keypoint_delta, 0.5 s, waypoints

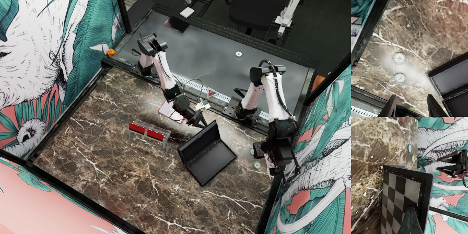R 145 1044 476, 78 37 -50, 30 -93 -21, 0. L 377 1011 319, -4 100 -7, -99 -5 -15, 44. Camera 1150, 0 89 45, 100 1 0

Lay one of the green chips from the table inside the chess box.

R500500500500499500500499500 L531578475507504517515497526
